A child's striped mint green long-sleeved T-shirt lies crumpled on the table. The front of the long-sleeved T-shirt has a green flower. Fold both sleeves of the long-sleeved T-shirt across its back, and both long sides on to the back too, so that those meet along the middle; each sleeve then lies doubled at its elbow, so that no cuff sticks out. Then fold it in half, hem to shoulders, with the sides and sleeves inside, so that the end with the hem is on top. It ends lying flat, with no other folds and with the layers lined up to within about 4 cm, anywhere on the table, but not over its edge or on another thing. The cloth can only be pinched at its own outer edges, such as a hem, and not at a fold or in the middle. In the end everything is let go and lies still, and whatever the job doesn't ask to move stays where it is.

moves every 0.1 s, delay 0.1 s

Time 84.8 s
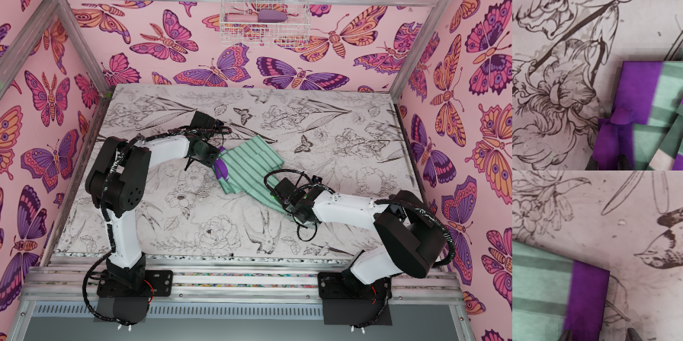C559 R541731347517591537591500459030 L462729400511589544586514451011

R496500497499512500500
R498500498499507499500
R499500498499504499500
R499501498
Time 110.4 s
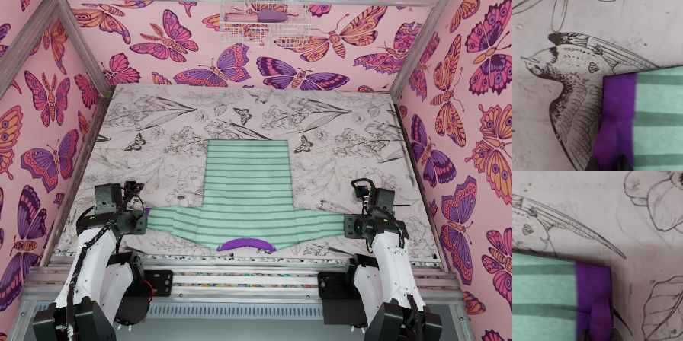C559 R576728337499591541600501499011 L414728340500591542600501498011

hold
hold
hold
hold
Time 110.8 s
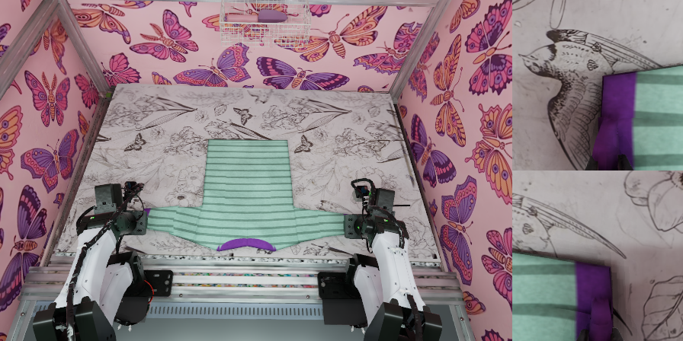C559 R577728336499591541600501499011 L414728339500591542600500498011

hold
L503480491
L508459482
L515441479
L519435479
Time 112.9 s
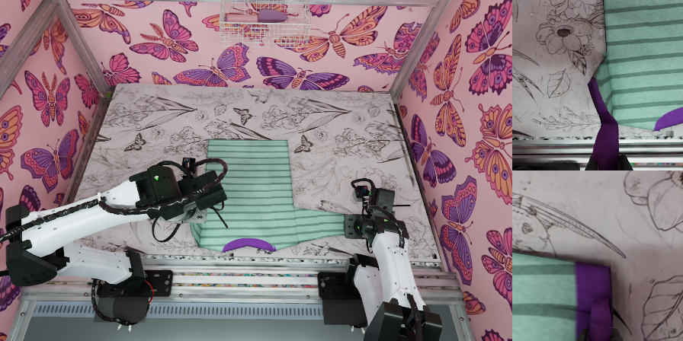C559 R577728336499591541600501499011 L465686330496592539600506495011

L523503507504496506490
L524505507504496507490
L533508507504497509490
L536516506503498511490
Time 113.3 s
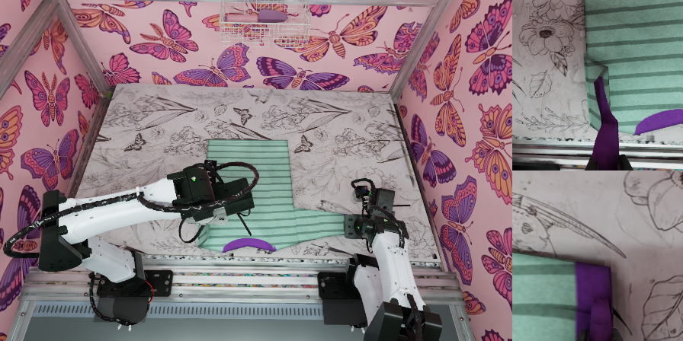C559 R577728336499591541600501499011 L475689331490591539599512497011

L532519506503498512490
L527518507503498511490
L525521507504499511490
L523523506504499512490
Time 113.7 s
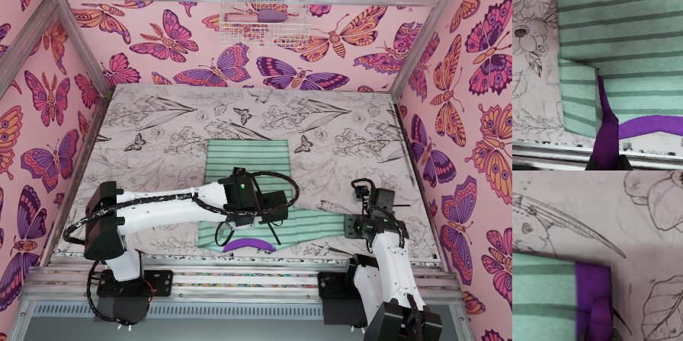C559 R577728336499591541600501499011 L486696331482590539598520498011

L519522505503499511490
L517524506503499511490
L513523506503500511490
L512522506503500510490
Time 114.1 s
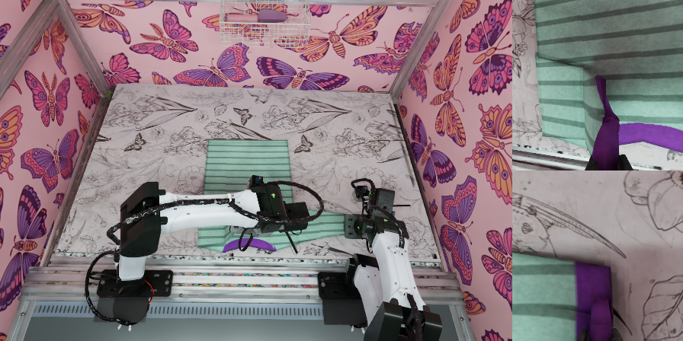C559 R577728336499591541600501499011 L494705331474588539596529498011

L506514505503500508490
L504511505503500507490
L504509505504500507490
L505510505504501507490
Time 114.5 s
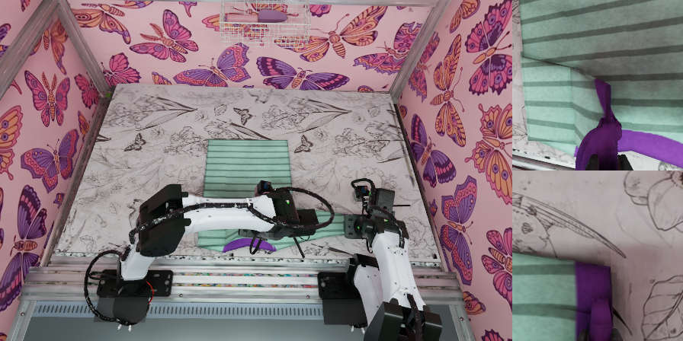C559 R577728336499591541600501499011 L498711331470587539594533499011

L503511505503501508490
L500510504502500508490
L501511503501500506490
L501512502501499506490
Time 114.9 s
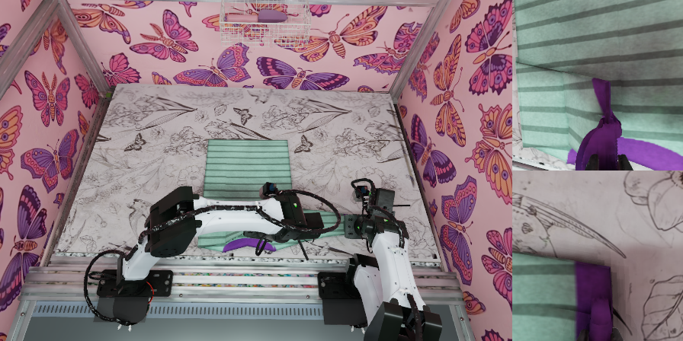C559 R577728336499591541600501499011 L500713332467585541593537498011

L502513501500499506490
L504514501500499505490
L503513501500499503490
L502511500
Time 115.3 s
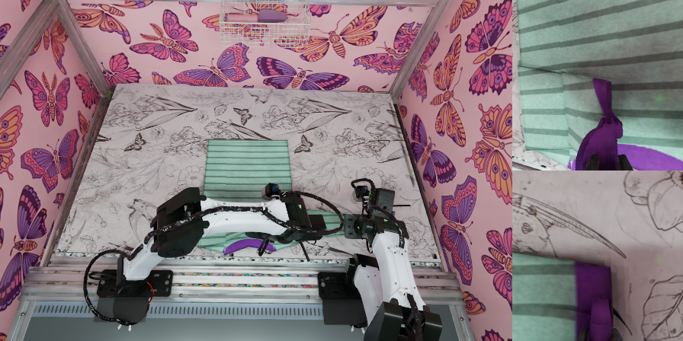C559 R577728336499591541600501499011 L500714332464583542591541498011

L503511500
L503511500
L503511500
L503510500
L503510500
L504509499
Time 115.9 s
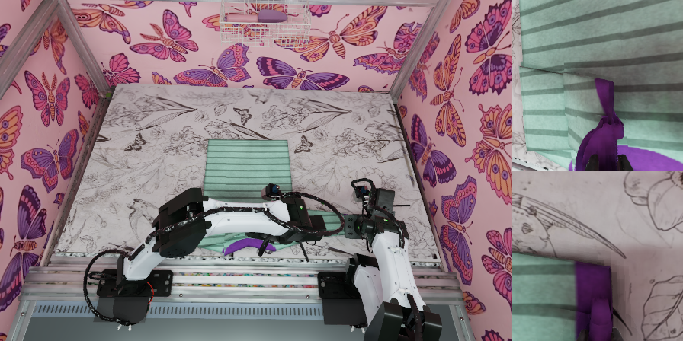C559 R577728336499591541600501499011 L499715332461582543590544498011

L504507498
L505505499499498497490
L506504499499498497490
L506504498499498497490
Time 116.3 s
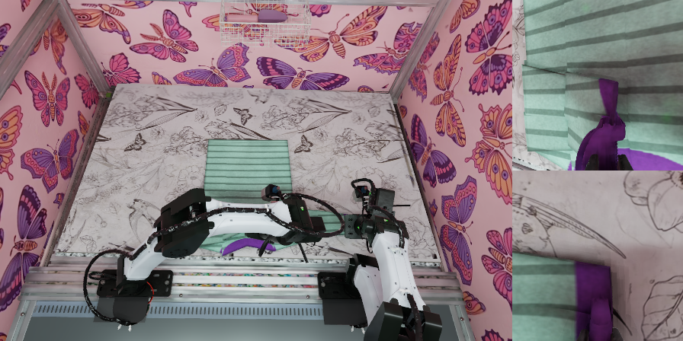C559 R577728336499591541600501499011 L499715333460581543589545498011

L505504498499499497490
L504504498499499497490
L504504498
L504504498499499497490
L503504498
L503504498
L503504498
L503504498
L503504498
L503504498
L503504498
L503504498499499498522
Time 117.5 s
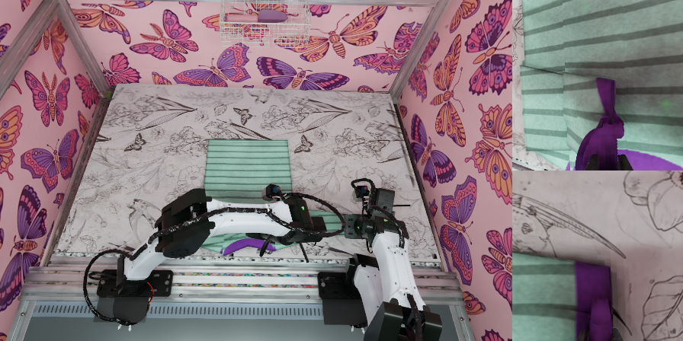C559 R577728336499591541600501499011 L499716333460581543589545499011

L503504498499499498522
L501502499499500499517
L488492501501502506500
L484488502501503508500
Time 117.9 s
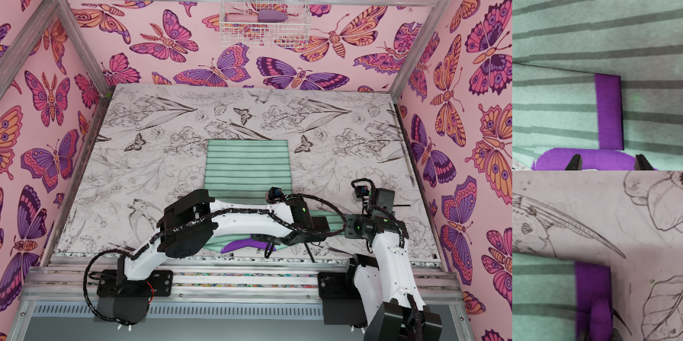C559 R577728336499591541600501499011 L505720331467586540593535501032

L484487502501503508500
R498485496 L485487502502503508500
R495471492 L487487503502503507500
R493458489 L490489502501503505500
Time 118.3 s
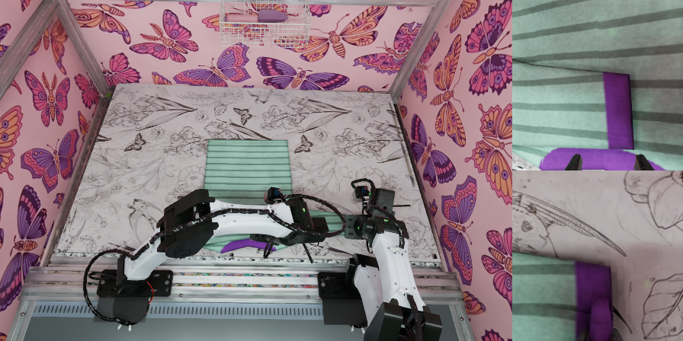C559 R577727336499592540600501499011 L503720331464584540592539501032

R489451489 L499484502501502497500
R485454486 L507479501501501490500
R483460483495502501490 L513475501501500484500
R477455484495503501490 L504471502501500479500
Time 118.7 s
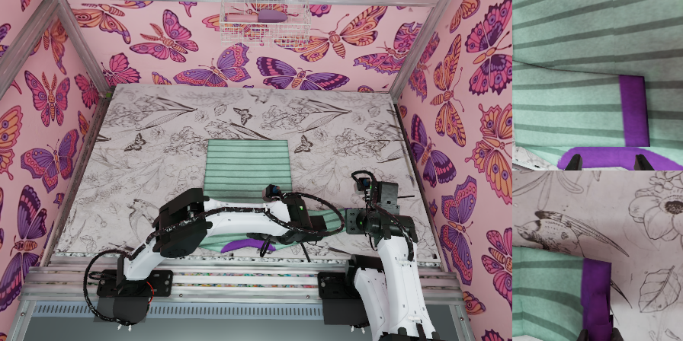C559 R573712335498590544600501502011 L501715332465584542592538499032

R473448487496505500490 L493470503501500476500
R471453490496506500490 L480481506500500480500
R475463491496510499490 L478492512500499483500
R480472491496512498490 L477505516500499488500
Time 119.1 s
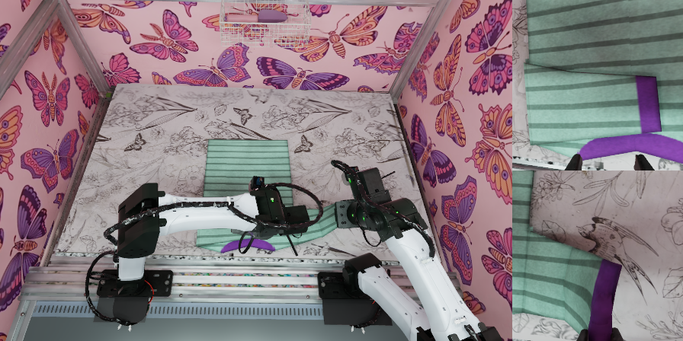C559 R559695334494590542600502510011 L492704333481588544598521499032

R491481493498512498490 L490510512499500491500
R489480497500512499490 L491509512500501491500
R483480497501511499490 L488506514501501490500
R471476498501507499490 L476506516501500490500
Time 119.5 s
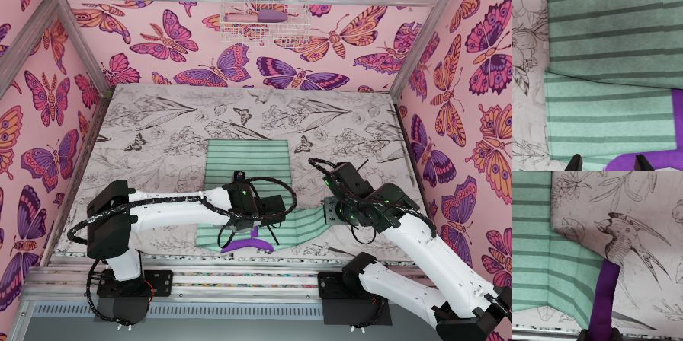C559 R551690332497592539600501505011 L482706336483588544598520499032

R481482500502507499490 L487503514501500491500
R482486501502508498490 L489503515501501490500
R478488499502507497490 L487505515502502491500
R467485499503505496490 L476507517501501491500
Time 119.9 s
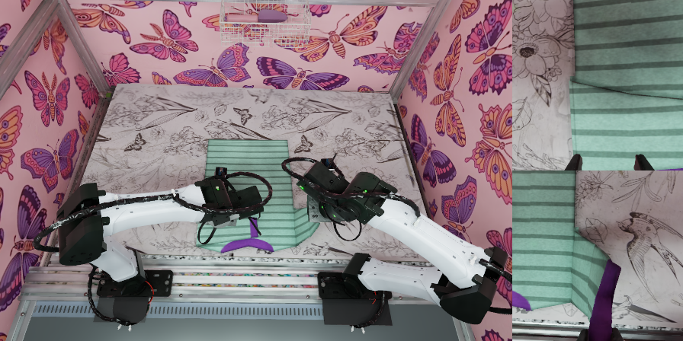C559 R543687332499592538600500504011 L472707339485588545599516500032

R477488501503505497490 L488503514501501491500
R479494502503506496490 L490502515502502491500
R477495501504505495490 L488505516502503491500
R467496501504504493490 L477507518501502491500
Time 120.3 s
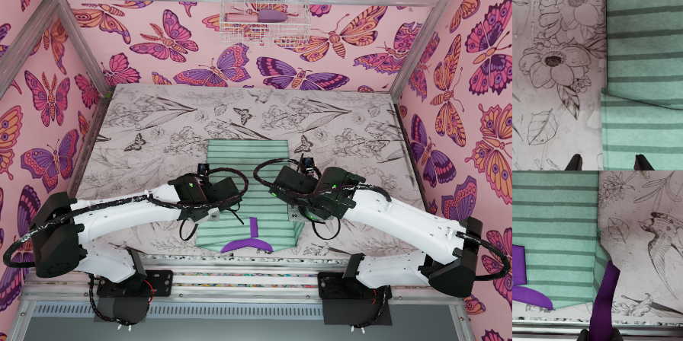C559 R532687332503593538600496503011 L462708343487588546599514501032

R476497502504503495490 L487503515501502491500
R478500503504504495490 L491502516502504491500
R477501502504504494490 L489503518503505490500
R467505502504502492490 L478504520503504490500
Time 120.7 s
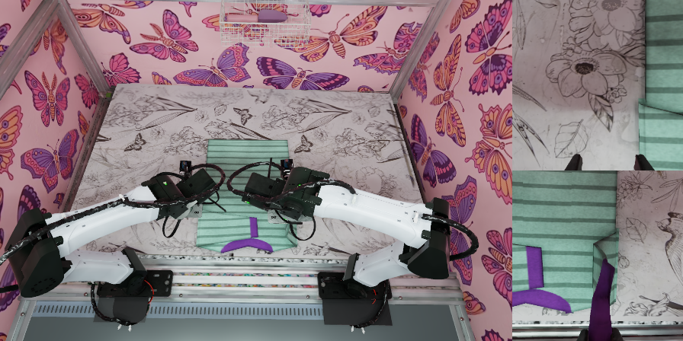C559 R520689332508592538599490502011 L449710346489588546599512502032

R477504501504502493490 L489501518503504491500
R482507501504502493490 L492499520504506491500
R481507502505502493490 L489501522504506491500
R474512502504501491490 L478502524504505490500
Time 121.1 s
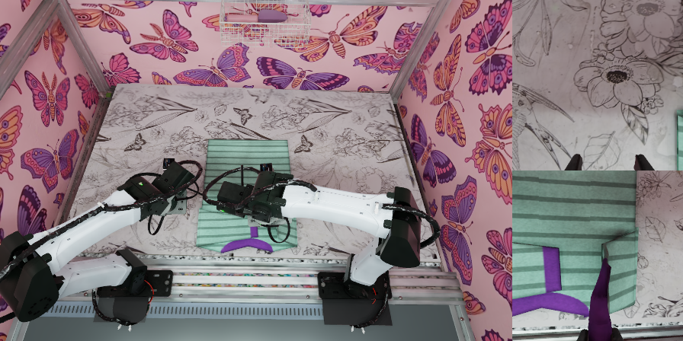C559 R510693332515591538599484501011 L438711349491589545600509503032

R482509502504501491490 L489499521505506491500
R484512502504501491490 L506496519506508492500
R483514502504501491490 L517495517506509493500
R482515501504500491490 L517494516506506493500
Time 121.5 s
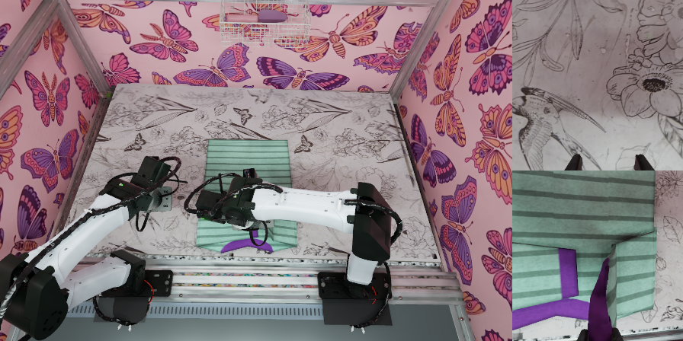C559 R503699332521590538597477501011 L431712351492589545600507503032

R483521500504500489490 L515494515506504493500
R486521500504500490490 L514495515505503493500
R487518502504500491490 L512495514505502494500
R493510502504500493490 L509496511504501496500
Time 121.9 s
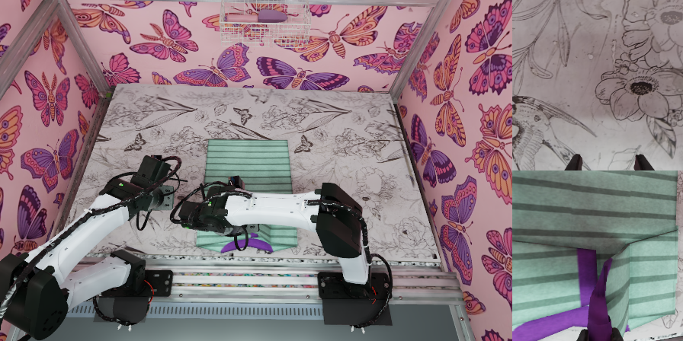C559 R496710332529588538595468501011 L434712353498589546600503499032

R494506502504500494490 L506496508504500497500
R495504502504499494490 L503496506503500499500
R494505501504499494490 L501498503
R497506501504499493490
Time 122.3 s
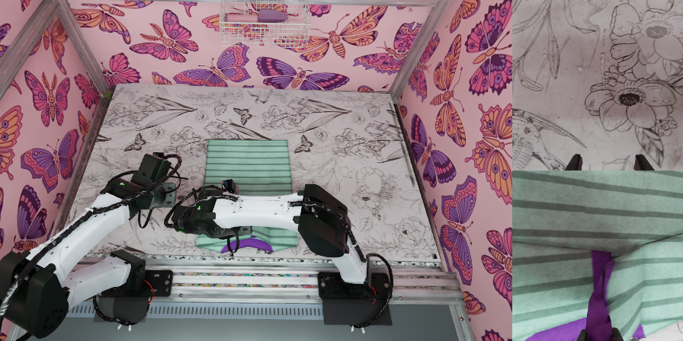C559 R493713332531587538594466500011 L436711355500587549600501499032

R498504500503499493490
R499502501503499494490
R499503500503500494490
R500505499503500494490
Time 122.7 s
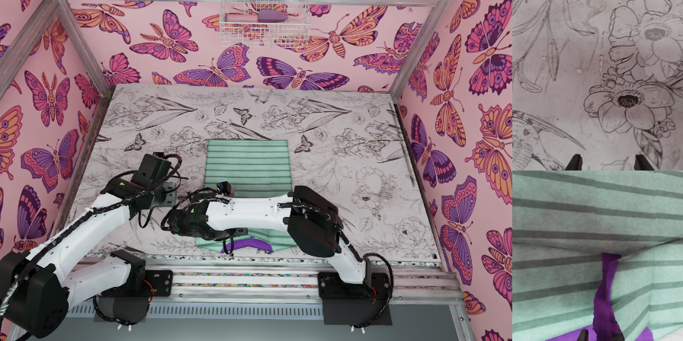C559 R491715333533586539593464501011 L436711355500587549600500498032

R499505498502500494490
R500504498502500495490 L498500500
R499502498502500497490 L498500500
R500502498 L498500500
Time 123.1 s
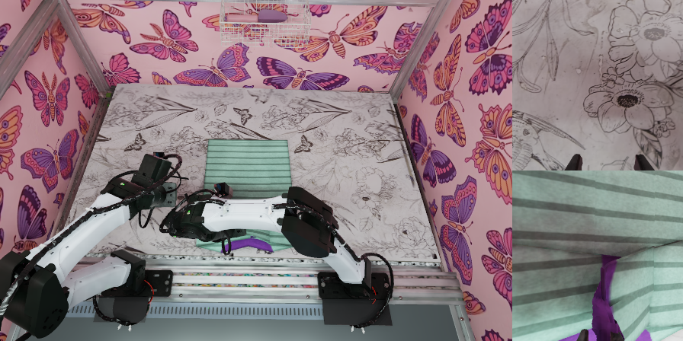C559 R491716333536584540592460501011 L436711355500587549600501498032

R500501498
R500501498
R500502498
R500501498
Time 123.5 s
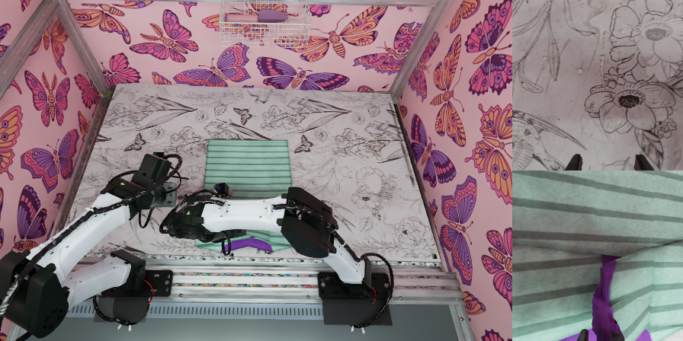C559 R491717333537584541591460501011 L436711355500587549600501498032

hold
hold
hold
hold
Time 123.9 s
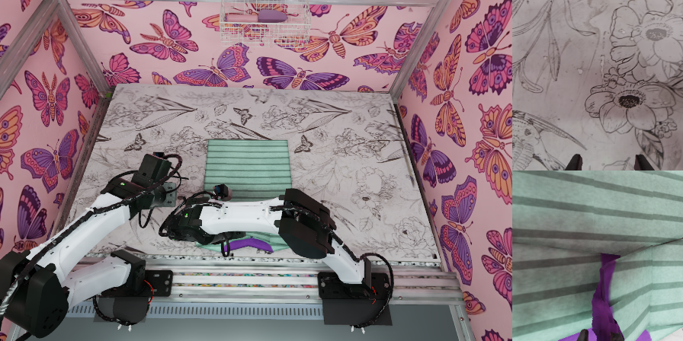C559 R491717332538583541591459500011 L436711355500587549600501498032

hold
hold
R500500500499500500521
R500500500499500500521
R500500500499500500517
